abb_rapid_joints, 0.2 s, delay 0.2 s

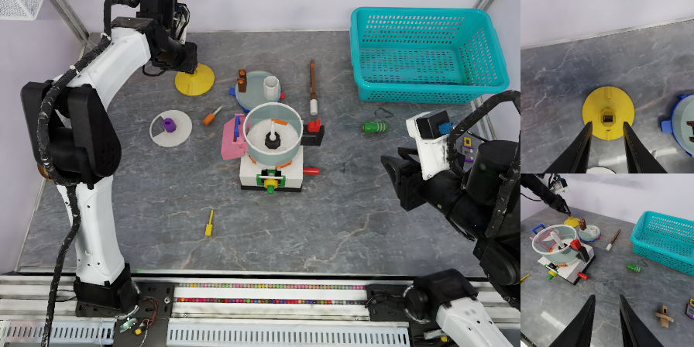R joints 14 35 38 -36 -9 -7, 236 -220 207, 77 36 -53, 42 -91 0, 30. L joints -9 133 114 -39 1 2, 572 217 79, 52 -9 -85, -19 -98 -1, 41. Camera 5 -2 693, 38 3 -92, 1 -100 -3
T_ROB_R: MoveAbsJ [14.0,34.9,37.9,-36.4,-9.3,-7.4], vmax, fine, tool0;
T_ROB_R: g_MoveTo 30.5;
T_ROB_L: MoveAbsJ [-8.5,132.7,114.1,-39.3,0.7,2.1], vmax, fine, tool0;
T_ROB_L: g_MoveTo 41.2;

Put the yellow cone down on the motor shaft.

T_ROB_R: g_MoveTo 30.8;
T_ROB_L: MoveAbsJ [-8.6,138.0,116.3,-38.2,0.9,1.4], vmax, fine, tool0;
T_ROB_L: g_MoveTo 40.1;
